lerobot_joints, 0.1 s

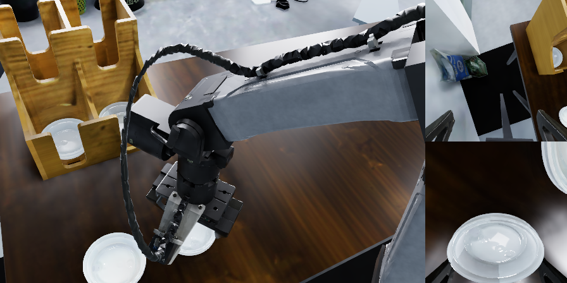R joints 50 103 64 -51 0 -92, 198 -73 32, 1 0 -100, 61 79 0, 93. L joints 14 77 99 -83 5 12, 278 361 313, 49 3 -87, 1 -100 -3, 93. Camera -83 7 554, 63 -21 -75, -21 -97 10
{"right_j1.pos": 50.4, "right_j2.pos": 103.1, "right_j3.pos": 64.4, "right_j4.pos": -51.2, "right_j5.pos": 0.3, "right_j6.pos": -92.1, "right_grip.pos": 100, "left_j1.pos": 13.8, "left_j2.pos": 77.1, "left_j3.pos": 98.5, "left_j4.pos": -82.8, "left_j5.pos": 5.1, "left_j6.pos": 12.2, "left_grip.pos": 100}

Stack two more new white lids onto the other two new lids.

{"right_j1.pos": 51.5, "right_j2.pos": 103.8, "right_j3.pos": 64.4, "right_j4.pos": -51.1, "right_j5.pos": 0.2, "right_j6.pos": -90.4, "right_grip.pos": 100, "left_j1.pos": 13.8, "left_j2.pos": 77.1, "left_j3.pos": 98.5, "left_j4.pos": -82.8, "left_j5.pos": 5.1, "left_j6.pos": 12.2, "left_grip.pos": 100}
